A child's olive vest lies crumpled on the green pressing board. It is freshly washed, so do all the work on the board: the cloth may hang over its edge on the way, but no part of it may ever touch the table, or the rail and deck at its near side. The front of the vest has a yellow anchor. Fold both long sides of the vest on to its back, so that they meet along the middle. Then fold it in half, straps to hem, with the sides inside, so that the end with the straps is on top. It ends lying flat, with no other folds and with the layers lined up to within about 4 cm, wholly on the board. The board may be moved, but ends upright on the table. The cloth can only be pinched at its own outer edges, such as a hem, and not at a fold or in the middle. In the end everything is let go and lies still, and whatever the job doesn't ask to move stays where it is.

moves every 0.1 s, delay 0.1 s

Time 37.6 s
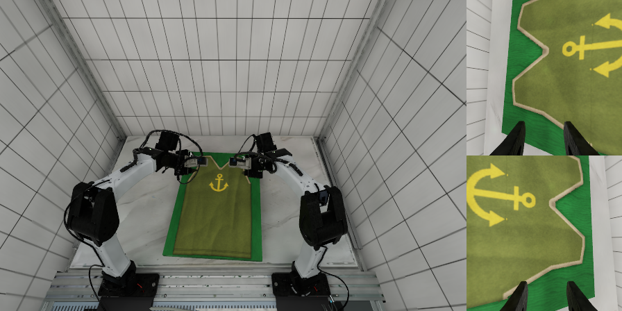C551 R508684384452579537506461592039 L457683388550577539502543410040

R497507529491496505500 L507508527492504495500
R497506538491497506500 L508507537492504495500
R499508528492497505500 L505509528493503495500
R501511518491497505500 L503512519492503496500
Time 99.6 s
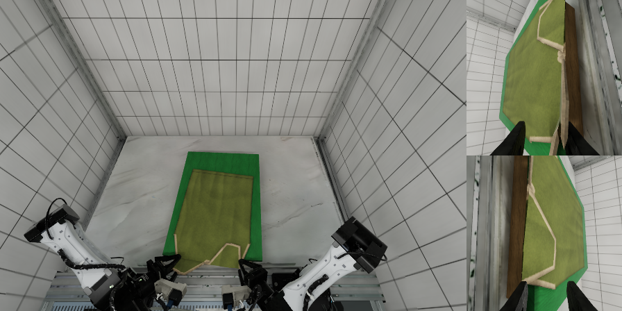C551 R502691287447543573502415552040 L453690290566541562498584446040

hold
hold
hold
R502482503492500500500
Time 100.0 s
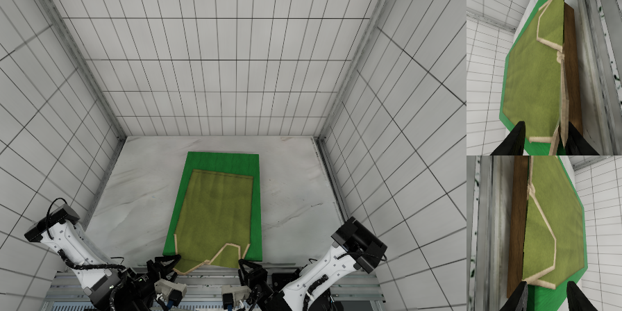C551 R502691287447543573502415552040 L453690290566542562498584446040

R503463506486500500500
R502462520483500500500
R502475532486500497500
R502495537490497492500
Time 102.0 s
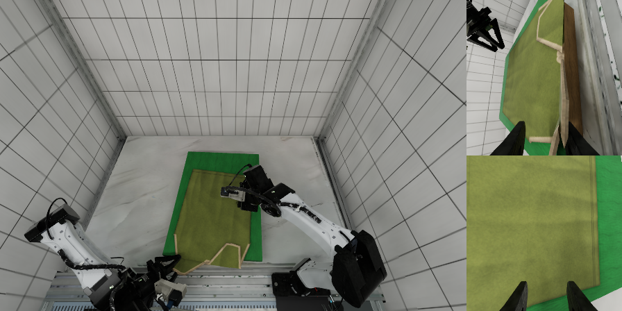C551 R501684348456581539514463592040 L453690290566542562498584446040

R487502535487494509500
R488504534486494509500
R489506533486494509500
R490507532485495509500
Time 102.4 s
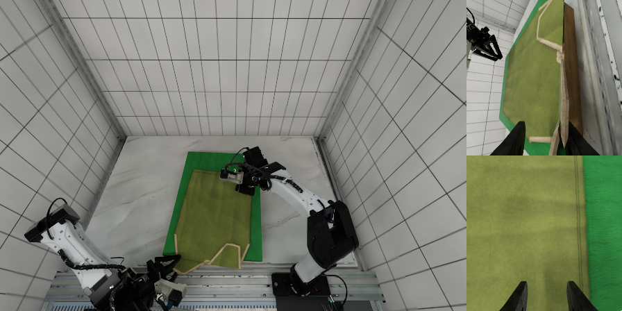C551 R499686363453583529516476596040 L453690290566542562498584446040

R491507529486495508500
R492504518489495508500
R493504512490495508500
R494504508490496507500
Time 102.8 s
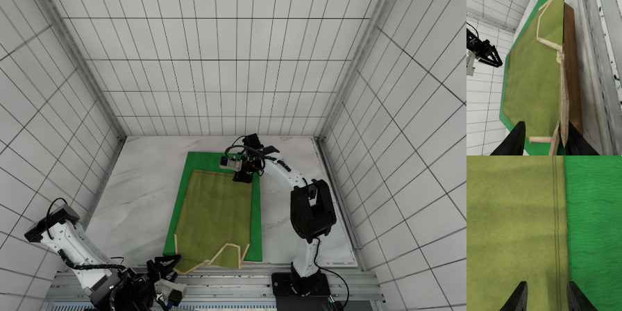C551 R498689374451585520517487598040 L453690290566542562498584446040

R493504512491496507500
R494505510492497507500
R495504506493496507500
R496503504494497507500
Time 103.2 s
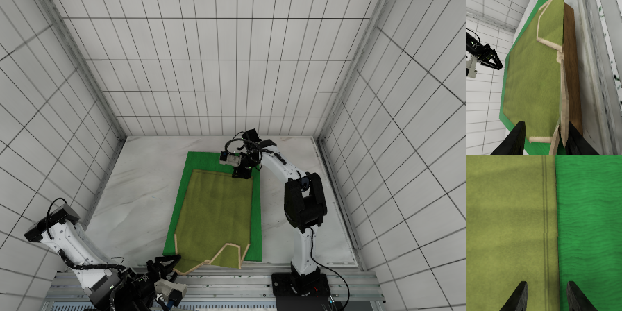C551 R497691380450586514517494598040 L453690290566542562498584446040

R496501504494497507500
R496501505495497507500
R496502505495497507500
R496502504495497507500
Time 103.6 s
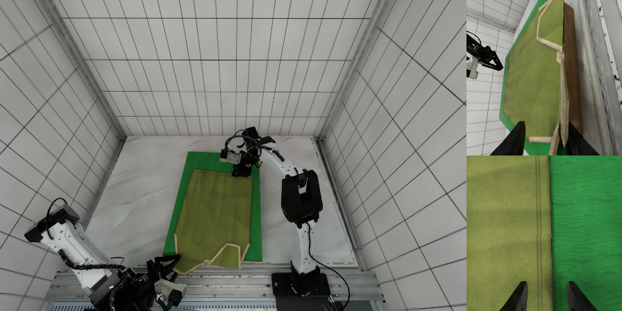C551 R497691382450586511517497598040 L453690290566542562498584446040

R496502501495497507500
R496501499496497507500
R496500498497497507500
R495499498498497507500
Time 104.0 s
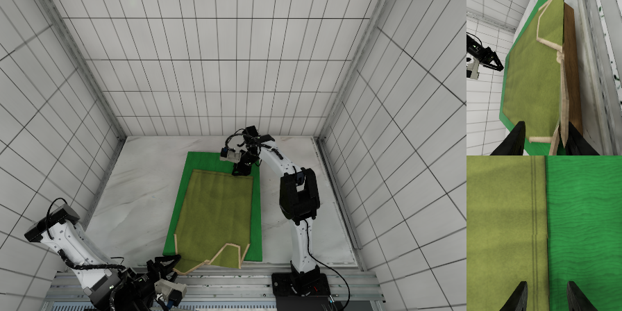C551 R497692383450586509518499598040 L453690290566542562498584446040

R495499499498497507500
R496499499498497507500
R496499499499497506500
R496499499499497504500
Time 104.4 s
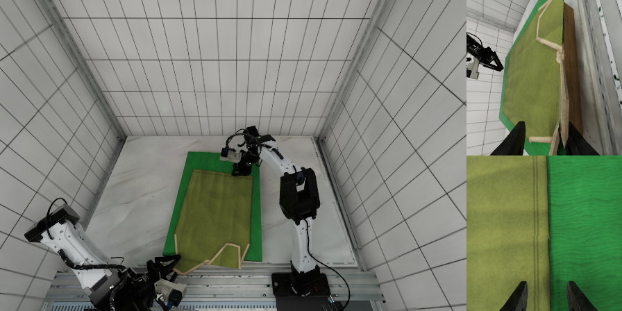C551 R497692383447584508516501599040 L453690290566542562498584446040

R496498499500498503500
R497499499
hold
hold
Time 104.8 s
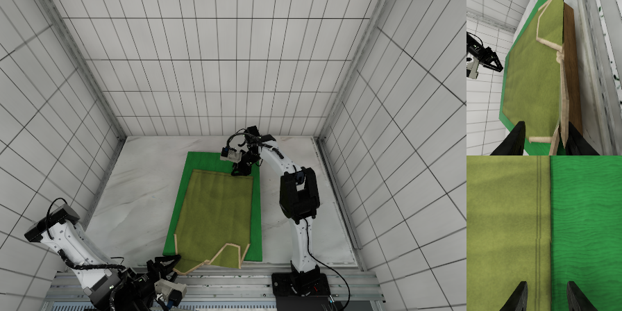C551 R496692383444583506515502599040 L453690290566542562498584446040

hold
hold
R497506502500501500490
R495511504500501499490
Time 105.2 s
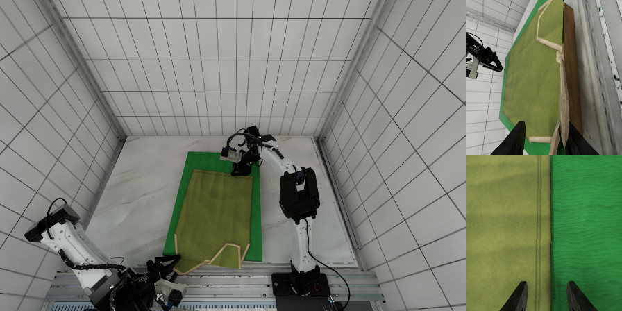C551 R496692383444583507514502599036 L453690290566542562498584446040

R494515504499501499494
R495517504
R497517502
R497514501
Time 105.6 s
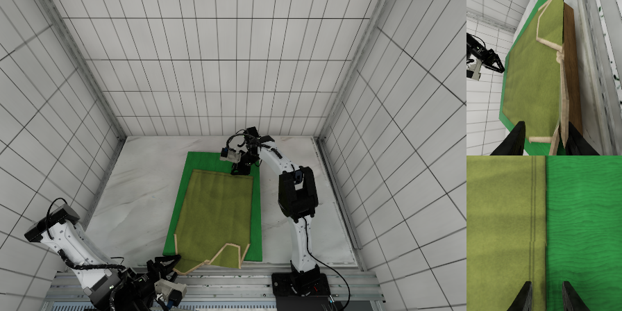C551 R495695385444582507515502599031 L453690290566542562498584446040

R498513499
R498514498
R499514498
R498511499
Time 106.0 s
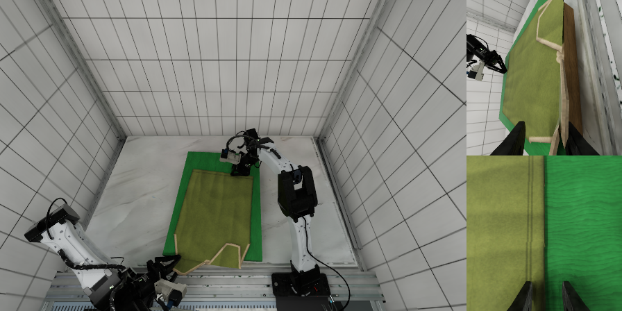C551 R495697385444582507515501599031 L453690290566542562498584446040

R498510498
R499510498
R499510497
R499510497
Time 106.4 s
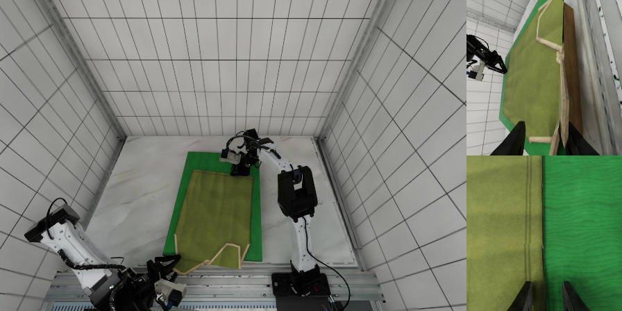C551 R495697385443582508515501599031 L453690290566542562498584446040

R499510497498502498493
R500509497498501498493
R501509497
R503509497499501497500
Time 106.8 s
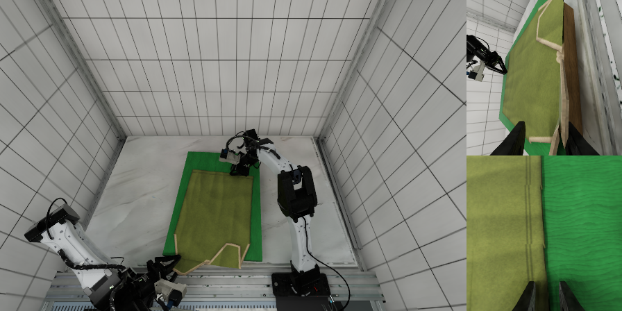C551 R494697385442581508515501599025 L453690290566542562498584446040

R503509497499501497500
R503508497498501497500
R503508497498501497476
R503508497498500497476
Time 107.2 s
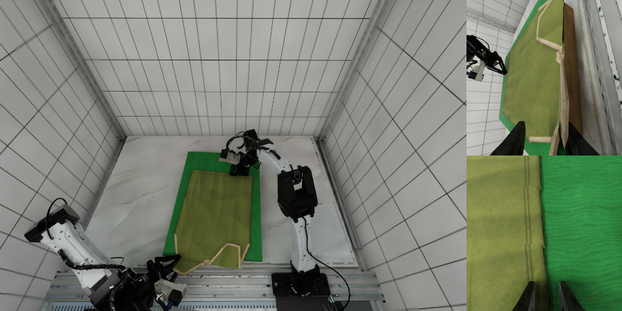C551 R493697385441581508516501599018 L453690290566542562498584446040

R505509497498501496489
R504508498498501496489
R504508498498501496489
R504508498498501496490
R504508498498501496490
R504508498498501497490
R504508498498501496490
R504508498498500496490
R504508498498501496490
R504508498498501497490
R504508498499501497490
R504508498498500496490
R504508498498500496490
R505508498498501496490
R504508498499500497490
R504508498499500497490
R504508498498500496490
R504502504498500496490
R504496509498499496490
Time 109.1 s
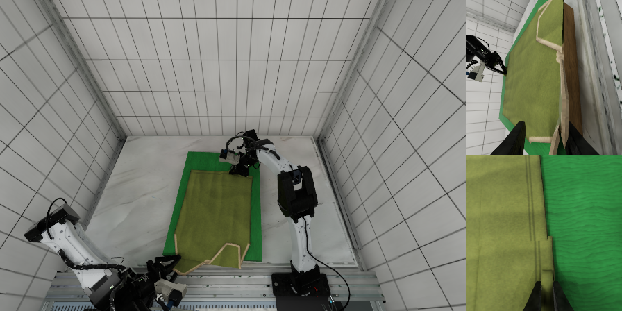C551 R493697385441581508516501599012 L453690290566542562498584446040

R503495518499498497490
R504495520499497497490
R505495521499497498490
R506495520499496498490
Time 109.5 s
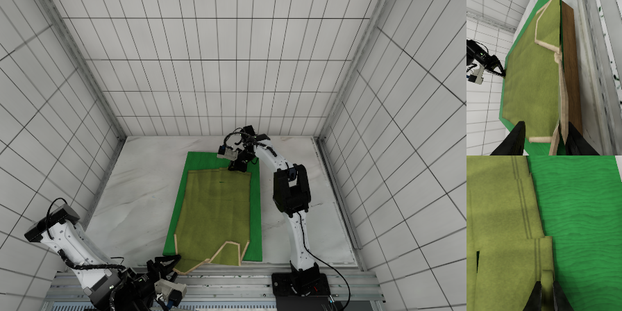C551 R491697391443582507514501599012 L453690290566542562498584446040

R506495519501496498490
R508495520502496499490
R510495520504497499490
R511495523507497498490
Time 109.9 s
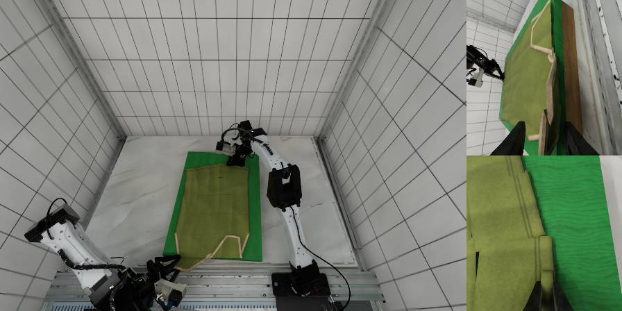C551 R489697399443582506509499600012 L453690290566542562498584446040

R511496516506498498490
R510496516507498498490
R511496516507498498490
R510496519508498498490
